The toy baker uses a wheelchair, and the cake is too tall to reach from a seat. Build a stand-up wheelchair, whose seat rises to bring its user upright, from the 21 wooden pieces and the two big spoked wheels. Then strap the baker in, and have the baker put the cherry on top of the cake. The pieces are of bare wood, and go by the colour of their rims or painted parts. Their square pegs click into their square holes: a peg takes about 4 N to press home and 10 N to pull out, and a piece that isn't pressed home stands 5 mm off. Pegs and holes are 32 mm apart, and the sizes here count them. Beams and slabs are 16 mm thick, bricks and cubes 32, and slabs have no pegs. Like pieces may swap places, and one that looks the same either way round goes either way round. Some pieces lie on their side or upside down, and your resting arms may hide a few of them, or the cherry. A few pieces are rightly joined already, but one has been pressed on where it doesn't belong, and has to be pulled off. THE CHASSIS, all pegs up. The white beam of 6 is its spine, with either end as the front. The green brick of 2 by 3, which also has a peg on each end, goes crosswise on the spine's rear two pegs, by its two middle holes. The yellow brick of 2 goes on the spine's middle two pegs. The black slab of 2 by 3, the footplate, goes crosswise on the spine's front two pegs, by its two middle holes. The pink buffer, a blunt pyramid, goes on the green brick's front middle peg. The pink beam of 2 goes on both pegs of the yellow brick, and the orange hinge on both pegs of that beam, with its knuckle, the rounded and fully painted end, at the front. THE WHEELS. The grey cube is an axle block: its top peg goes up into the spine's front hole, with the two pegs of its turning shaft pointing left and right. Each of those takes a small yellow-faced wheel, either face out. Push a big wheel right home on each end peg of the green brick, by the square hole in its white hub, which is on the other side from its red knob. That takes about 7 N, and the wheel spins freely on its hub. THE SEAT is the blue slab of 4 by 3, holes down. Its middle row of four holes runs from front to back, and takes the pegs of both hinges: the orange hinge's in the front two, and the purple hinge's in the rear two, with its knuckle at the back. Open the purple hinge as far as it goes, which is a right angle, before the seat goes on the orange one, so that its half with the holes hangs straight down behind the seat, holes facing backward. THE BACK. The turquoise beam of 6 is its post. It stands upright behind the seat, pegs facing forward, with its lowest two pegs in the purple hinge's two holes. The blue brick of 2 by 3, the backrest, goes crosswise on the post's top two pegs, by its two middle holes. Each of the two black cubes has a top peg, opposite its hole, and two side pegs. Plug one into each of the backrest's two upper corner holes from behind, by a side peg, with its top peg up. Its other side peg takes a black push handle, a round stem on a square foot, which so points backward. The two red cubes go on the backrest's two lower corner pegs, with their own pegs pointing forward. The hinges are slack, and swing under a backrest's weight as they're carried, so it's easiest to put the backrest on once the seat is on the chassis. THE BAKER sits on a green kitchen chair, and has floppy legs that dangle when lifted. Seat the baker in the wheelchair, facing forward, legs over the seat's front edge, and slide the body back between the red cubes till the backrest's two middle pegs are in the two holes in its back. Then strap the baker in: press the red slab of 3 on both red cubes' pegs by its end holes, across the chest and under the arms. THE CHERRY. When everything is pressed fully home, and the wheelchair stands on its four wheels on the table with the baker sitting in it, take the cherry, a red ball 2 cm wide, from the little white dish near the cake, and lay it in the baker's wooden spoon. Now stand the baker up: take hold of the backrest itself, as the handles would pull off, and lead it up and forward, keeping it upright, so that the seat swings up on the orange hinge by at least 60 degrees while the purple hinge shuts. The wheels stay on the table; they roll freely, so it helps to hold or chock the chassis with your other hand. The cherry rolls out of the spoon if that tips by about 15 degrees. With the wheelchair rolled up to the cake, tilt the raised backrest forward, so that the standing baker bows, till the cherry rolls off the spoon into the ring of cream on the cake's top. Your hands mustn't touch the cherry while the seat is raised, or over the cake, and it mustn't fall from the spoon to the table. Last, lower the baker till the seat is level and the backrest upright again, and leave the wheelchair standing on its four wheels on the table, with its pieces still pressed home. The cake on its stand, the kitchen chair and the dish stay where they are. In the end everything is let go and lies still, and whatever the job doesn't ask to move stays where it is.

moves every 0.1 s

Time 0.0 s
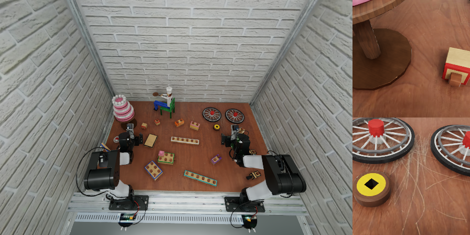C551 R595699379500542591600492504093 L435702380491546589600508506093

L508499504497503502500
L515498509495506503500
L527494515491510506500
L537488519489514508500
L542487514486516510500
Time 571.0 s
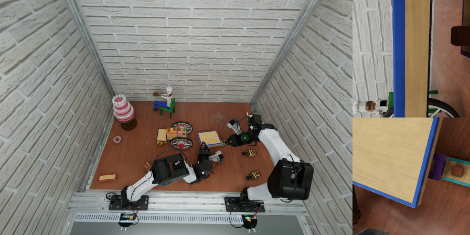C551 R581686354448583521582542538022 L549695359508501600496600499016

R501498502 L504500497501501495490
R501498502 L504500497501500495490
R501499502 L504500497501500495490
L504500497501500495490
L504499497501501495490
L504499497501501495490
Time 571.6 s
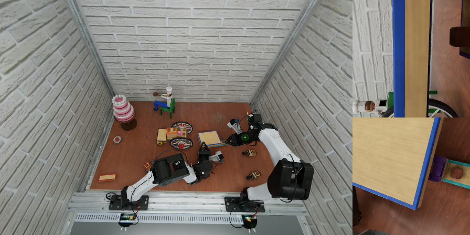C551 R581685354448583521582542538022 L549695359508501600497600499016

L504498497501500496490
L503499498501500497490
L503499498501500497490
L503499498
L503499498
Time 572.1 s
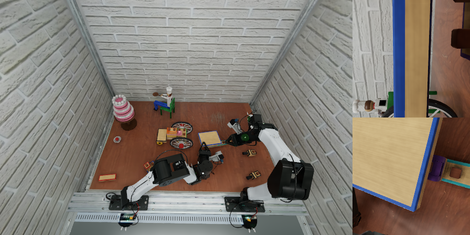C551 R581685354448583521582542538022 L549695359508500600498600500016

L503499498
L502503498
L502506497
L501507497500501499490
L500507497
L500507497500500500490
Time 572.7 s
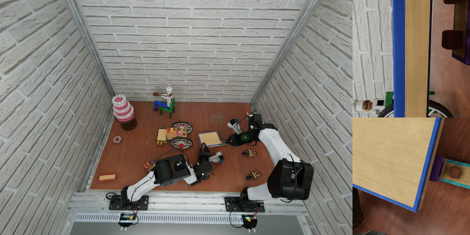C551 R581685354448583521582542538022 L549697358508500600499600500016

L499509497
L499509497
L500505498
L500501498
hold
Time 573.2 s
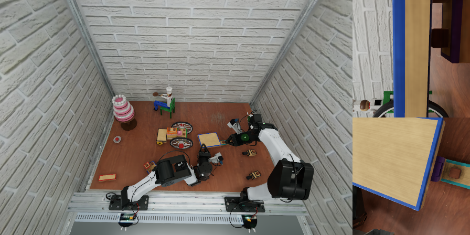C551 R581685354448583521582541538022 L549699358508501600498600500016

hold
hold
hold
hold
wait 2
L499502500
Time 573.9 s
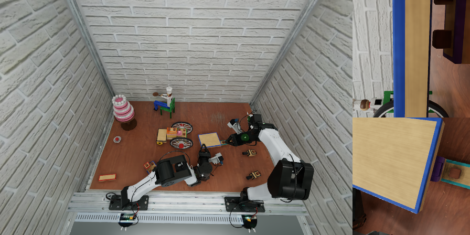C551 R581685354448583521582541538022 L550698357508500600499600500016

L499502500
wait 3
L499503500
L499505500500500500490
L499505500
L499503500
hold
hold
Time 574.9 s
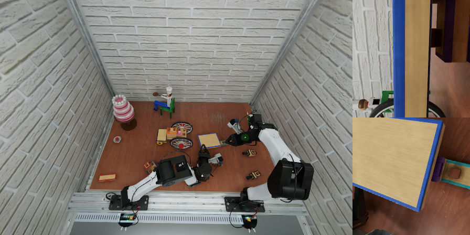C551 R581685354448583521582541538022 L549700357508500600499600500016

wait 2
L499500501
L499501500
L499503500
L499504501
L499505501
L499505501
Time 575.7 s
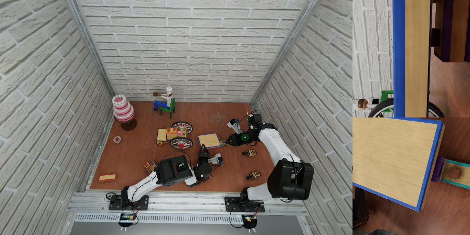C551 R581685354448583521582541538022 L549700357508500600499600500016

L499505501
L499506501
L499507501
L499508501
L499507501
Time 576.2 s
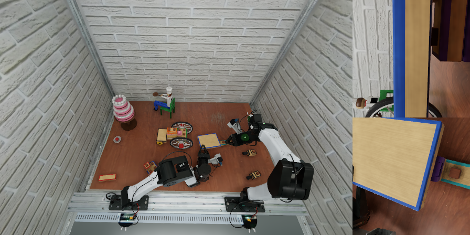C551 R581685354448583521582541538022 L549701357508499600501600501016

L499507501
L499506501
L499506501
L499506501
L499506501
L499506501
L499506501
L499506501
L500506501
L500506501
L500505501
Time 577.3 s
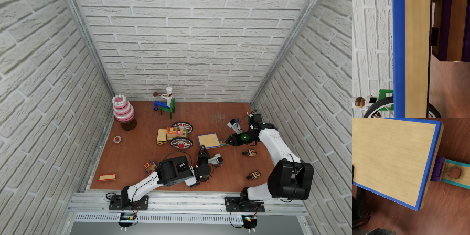C551 R581685354448583521582541538022 L549701357508499600502600501016

L500505501500500503490
L500505501500500503490
L500505501499500503490
L500505501499500504490
L499505501499500505490
L499504501499500504490
L499505501499500505490
L500505501499500505490
L500504501499500504490
L500504501499500504490
L499504501499500505490
L500505501499500505490
L500505501499500504490
L500504501499500504490
L501504501499500504490
L502504501499500504490
L502504502499500505490
L503504502499500505490
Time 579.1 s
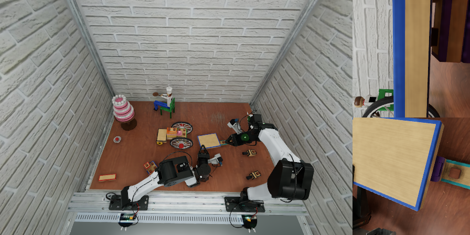C551 R581685354448583521582541538022 L549701357508499600503600501016

L503504502499500504490
L504504502499501504490
L504504502499501504490
L503504502499501504490
L503500502
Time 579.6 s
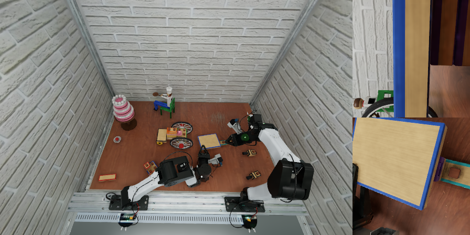C551 R581685354448583521582541538022 L550702357508499600502600501016

L503500501
L503500501
L503500501
L503500502
L503500501
L503500501
L502500501
L502500501
L502500501
L502500501
L502500501
L502500501
L502500501
L502500501
L502500500
L502500500
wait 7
R498501503497500497500
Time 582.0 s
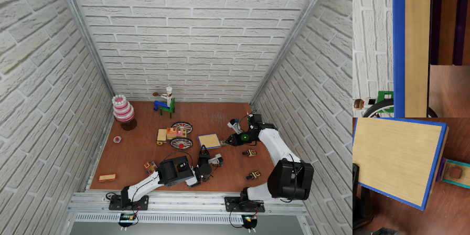C551 R582685355448583521583541538022 L550702358508500600501600500016

R496502506494500494500
R493504510490501489492
R489506509487501484492
R488508508486502480491
R490509508485503477495
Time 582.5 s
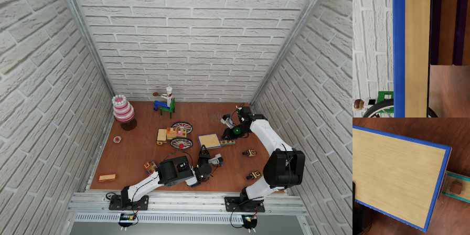C551 R576685362460591512587533537011 L550702358508500600501600500016

R493510506487504476500
R495510504489505476500
R497508500491505478500
R498506500493505479500
R500505500495504482500
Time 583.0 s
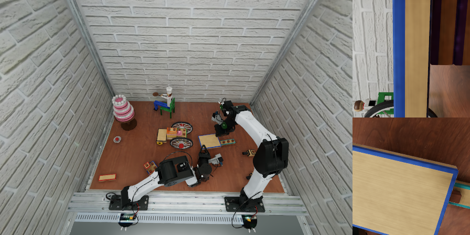C551 R569688366483598504593515534010 L550702358509500600501600500016

R501505499495504484500
R502507498496503486495
R502508498497502487495
R503510497498502490494
R503511497498502492500
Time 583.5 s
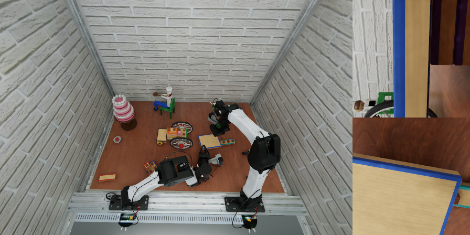C551 R567690367494600501595505532000 L550702358509500600501600500016

R504509497498501494500
R504511497498501494500
R503512497499500495500
R502513497499500495500
R503514497499500496500
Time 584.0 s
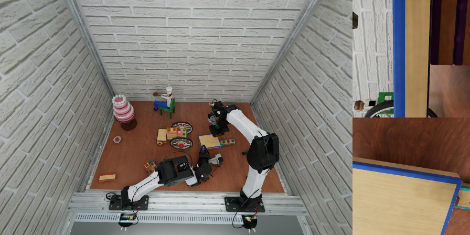C551 R567692367496600501595503532000 L550702358509500600500600500016

R503511497499500496500
R504510496498500496500
R504508496498500496500
R504508496498500496500
R503508496498500496500
R503507496498500496500
R503507496498500496500
R503507496499500497500
R503506497499500497500
R503506496499500497500
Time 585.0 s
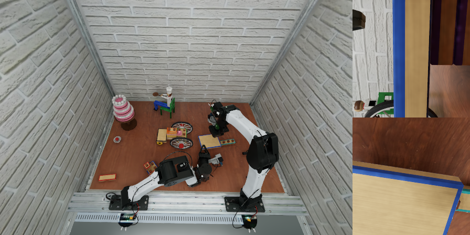C551 R567693368497600501595503531000 L550702358509500600500600500016

R503506495498500497500
R503506495498500497500
R504506495498500497500
R503506496498500497500
R503506496498500497500
R503506496498500497500
R503506496498500497500
R503506496498500497500
R503505496499500497500
R503504496499500497500
R502503497
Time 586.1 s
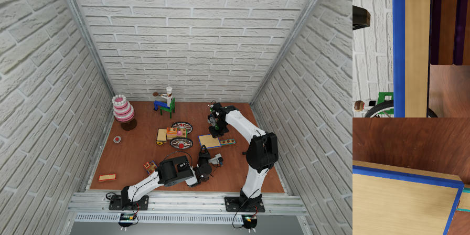C551 R568694367499600500595501531000 L550702358509500600500600500016

R501501498
R501501498
R501501498
hold
R502503497
R503504495
R502504496
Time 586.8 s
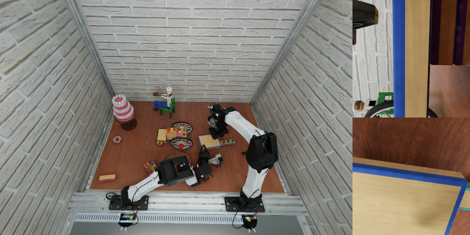C551 R569696365500600498595500531000 L550702358509500600500600500016

R501502499
R499499503
R499499503503500501500
R500500503
R500501502
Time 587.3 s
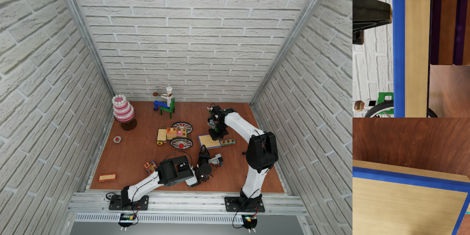C551 R569699365500600498595500531000 L550702358509500600500600500016

R500501502
R500501502
R500505500501500500500
R501509498499500500500
R502513495497500499500
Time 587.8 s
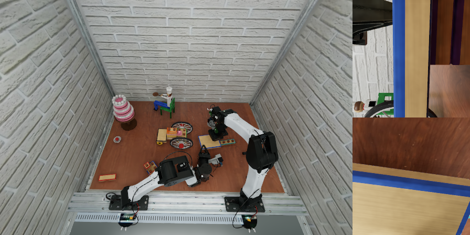C551 R569701365500600499595500531000 L550703358509500600499600500016

R503516493496500499500
R503519491494500498500
R504523488491500498500 L500498500
R505528485490500497500 L499498500
R506532482488500496500 L500498500
R505531482489500495500 L499498500
R505531482489500494500 L499498500
R505531485488500495500 L500498500
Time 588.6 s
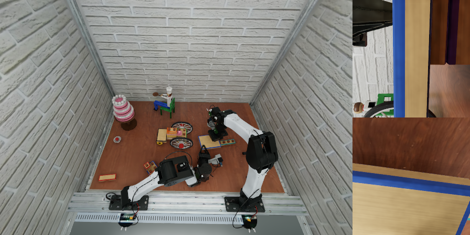C551 R569701365502600499595499531000 L550703358510500600499600500016

R505530487486500497500 L500498500
R506531485486500499500 L500497500
R507531483488500501500 L500498500
R507532480490500500500 L500498500
R506531479492499499500 L499498500
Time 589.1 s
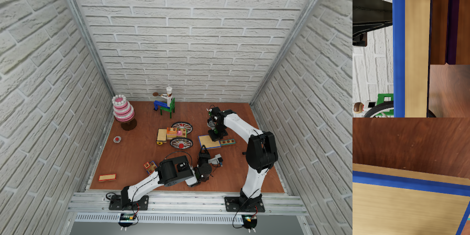C551 R569701365501600500595499531000 L550703358510500600499600500016

R504530481490499496500 L499498500
R503530483488499494500 L500498500
R506531483486500495500 L500498500
R506531483486500497500 L500497500
R506531483486500498500 L500498500
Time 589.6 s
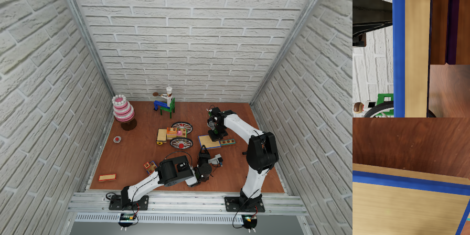C551 R569701365502600500595498531000 L550703358510500600499600500016

R506531483487500498500 L500498500
R506531483487500498500 L500497500
R506531483487500498500 L500497500
R506531483487500498500 L500498500
R505531482487500498500 L500498500
R505531482487500498500 L500497500
R505531482487500498500 L500498500
R505531482487500498500 L499498500
R505531482487500498500 L500497500
R505531482487500498500 L499498500
R505531483487500498500 L500498500
R506531482487500498500 L500497500
R506531483487500498500 L500497500
R505531482487500498500 L500498500
R505531482487499498500 L500497500
R505531482487499498500 L500497500
R505531482487500498500 L500497500
R505531482487500498500 L500498500
R505531483487500498500 L500497500
R506531482487500498500 L500497500
R505531482487500498500 L500498500
R505531482487500497500 L499498500
R505531482487500498500 L500498500
R506531483487500498500 L499498500
R505524487490500498500 L500498500
R503517491492500499500 L500497500
R502511494495500500500 L499498500
R501505498497500501500 L499498500
R500501500499500501500 L500497500
R499496502500500502500 L500498500
R500490502 L500498500
R500483502 L500498500
R499471502 L500498500
R499461501501500503500 L499498500
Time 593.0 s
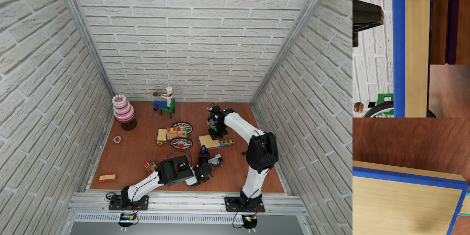C551 R568697366502600501595498531000 L550703358510500600499600500016

R497462498501504509500 L500498500
R496467495502508515500 L500498500
R494470493503511521500 L498496499500499502490
R493469496506513525500 L497494498499500506490
R489469497507513527500 L496489496498500512490
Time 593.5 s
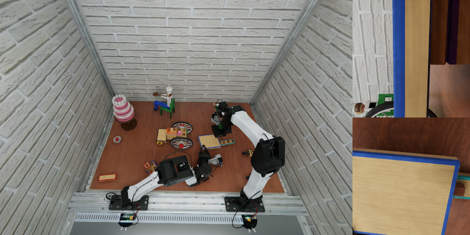C551 R568689365486599503597513521000 L550703358510501600496600499016

R486471500507513528500 L494485495497500517490
R484469503509512529500 L494481493497499522490
R485467503509511530500 L494480492496499525490
R486463503510510530500 L495479490496499526490
R486459503511509531500 L495479490496499527490
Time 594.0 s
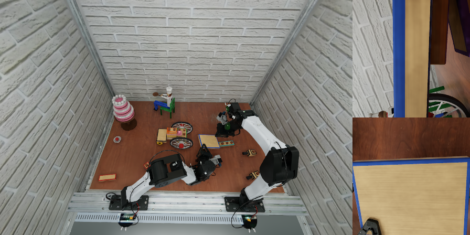C551 R566683363462592512592538507000 L549697356511507599472596496016

R486457502511508531500 L495480490496498527490
R486455500512507531500 L496481490496498528490
R487453498512505531500 L497481491496497529490
R489451496513504532500 L498482491497497529490
R490448494513502532500 L498483491497497530490
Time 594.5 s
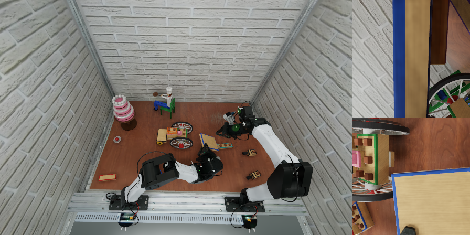C551 R564672361435571527574567500000 L550689353508516598441580491016

R492447491514500532500 L497484491497498530490
R492446486515498531500 L497486491497498531490
R493447483515496530500 L497487491497498530490
R494455487513496523500 L495491493498497524490
R495459488512495520500 L495492493498497524490
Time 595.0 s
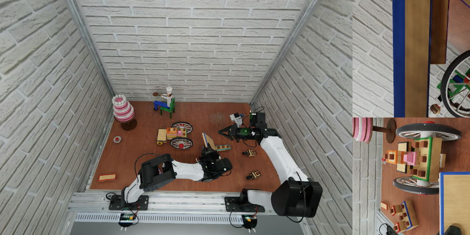C551 R563660356418546535551586506000 L552685351502523597419558489015

R496464487512494517500 L496493493498497524490
R497470487510495514500 L497495495499497521490
R497473491510496510500 L499496494500497521490
R497477495509496507500 L500496494500497523490
R499482497508497505500 L501497493500498527490
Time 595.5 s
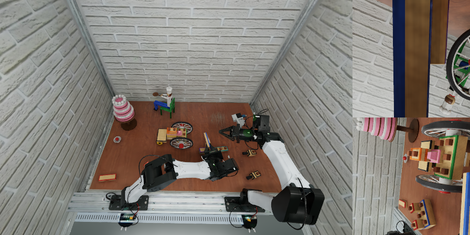C551 R562655353413535535541591510000 L554682350497527596407534487015

R499484497507497504500 L501498493500498528490
R500485498507498503500 L497499494501498522490
R500486498507498503500 L497500494501498521490
R500486498507498503500 L496501494501498521490
R500486498507498503500 L498502495501498520490
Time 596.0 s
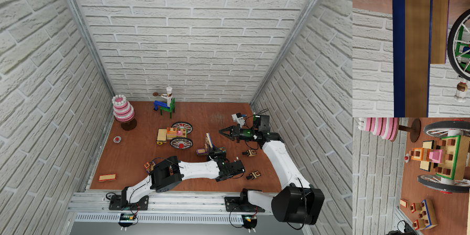C551 R562654353413534535540591510000 L556682348490528595402511486015

R500486497507498503500 L498502495501498519490
R500486497507498503500 L496502495501499517490
R500488497506498502500 L495502496501499515490
R500490498505498502500 L494502497502499511490
R500491498505498502500 L496501498502499507490
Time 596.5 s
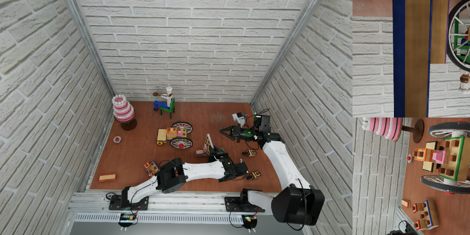C551 R562653353412533535539591512000 L556682347486528595401499486015

R500491498505499501500 L496502498502499507490
R500491498505499501500 L496502499502500507490
R500491498505499501500 L497502499502500507490
R500491498504499501500 L497503499502500507490
R500491498504499501500 L496502499502500507490
R500491498504499501500 L496502499502500507490
R500491498504499501500 L497503499502500507490
R500491498504499501500 L497502499502500507490
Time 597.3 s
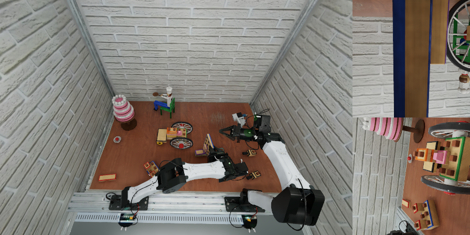C551 R562653353412532535539591512000 L556682347485528595401499485015

R500492498504499501500 L496502499502500507490
R500493499504499501500 L496502499502500507490
R500495500503499501500 L497502499502500507490
R500497501 L496503499502500507490
R500498501 L497502499502500507490
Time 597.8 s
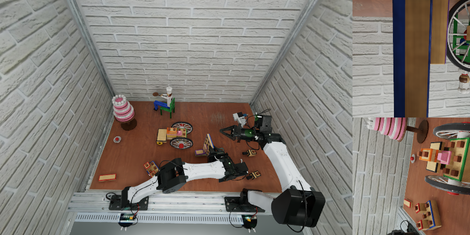C551 R562651353411531535537592515000 L556682347485528595401499485015

R500498501 L497502499502500507490
L496502499502500507490
L497502499502500507490
L497502499502500507490
L497502499502500507490
L497502499502500507490
L497502499502500507490
L496503499502500506490
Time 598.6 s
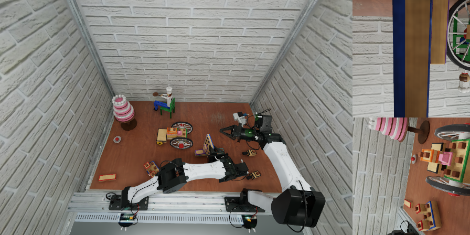C551 R562651353411530535537592516000 L556682347485528595401498485015

L496503499502500506490
L496503500501500505490
L496503501501500504490
L497504501500500504490
L497504501500500504490
L496492501501500500490
L496479501501500496490
L493472503502500488490
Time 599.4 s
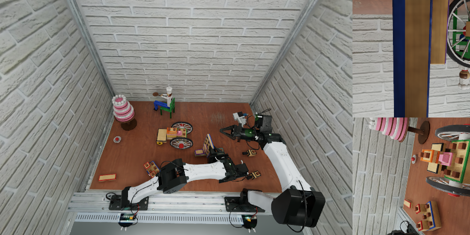C551 R562651353411530535537591516000 L556681346485526595401497485015

L490466504503500481490
L486461505504500473490
L489456506505500465490
L489452507507500458490
L489449509508499453490
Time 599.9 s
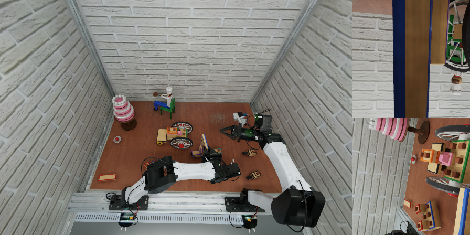C551 R562651353411530535537591516000 L548680345490529595401505488015

L489453514507499451490
L490458518506498450490
L491463521505498449490
L491465523505498449490
L491463522505499448490
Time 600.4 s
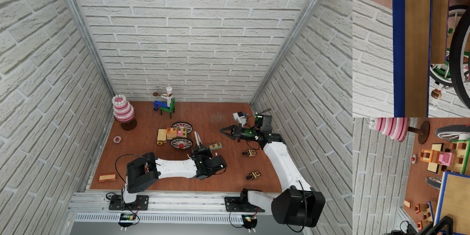C551 R562651353411530535537591516000 L537678350499532595409539486015

L490460521506500448490
L489459521506501447490
L488458522507501447490
L487456525508501446490
L485454528510501446490
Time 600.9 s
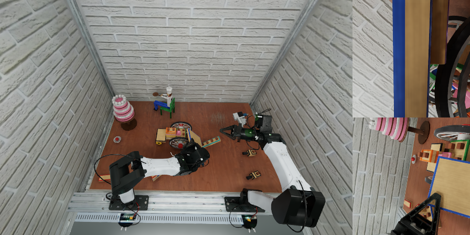C551 R562651353411530535537591516000 L527679356509533594427567484015

L481450528512501446490
L479446527514502446490
L476443524515503447490
L475439522516504448490
L484441516515504456490
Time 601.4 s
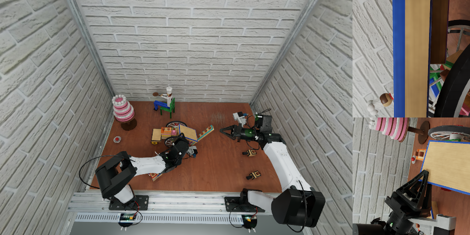C551 R562651353411530535537591516000 L513679365517526595454587485015

L484444513515505459490
L482446510515505461490
R492508506500500499500 L478447508515505462490
R484516511500499498500 L476448508515504464490
R474525516 L483450505515504468490
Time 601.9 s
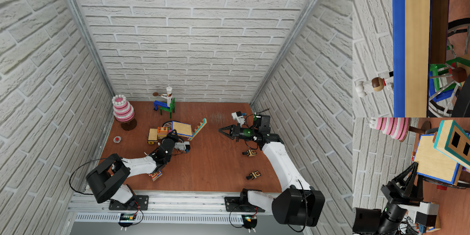C551 R560652354411530534537591518000 L504677369523519595473596487015

R470530518 L489453502514504471490
R473527519499504498500 L492454501514504474490
R482517519501505499500 L494455501514503476490
R485511517502506500500 L494457501513502478490
R486509515502505500500 L495458500513502479490
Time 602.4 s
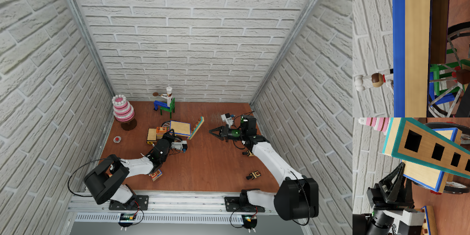C551 R550661357410531532537591517000 L501676369528516595481598489016

R485510511501504500500 L495459500513501479490
R486510510500504500500 L494460500513501480490
R489509509500504500500 L495461500512501481490
R491508508500504500500 L496462501512501481490
R494507507500504500500 L496465501512501482490
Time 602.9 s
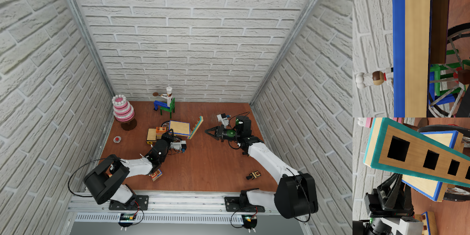C551 R546663359410529533537591518000 L500676369528514595485598491016

R497506506500503500500 L495468500512501482490
R498506505500503499500 L495469500512501482490
R499506504 L496471500511501483490
R499506503 L496472501510500484490
R498506503 L496472501509500485490
